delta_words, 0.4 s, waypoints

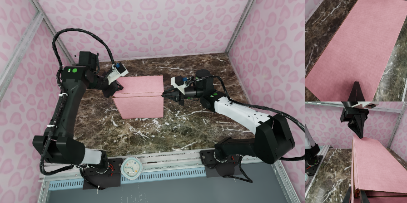R 38 621 417, -99 17 4, 3 -7 100, 13. L -163 599 442, 58 75 32, 49 0 -87, 0. Camera 869, -2 85 52, 100 3 0

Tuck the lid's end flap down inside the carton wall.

R down 8 near 4 tipnear 1 ccw 1 tipright 1 open 4 L left 3 down 5 away 3 ccw 1 tipleft 1
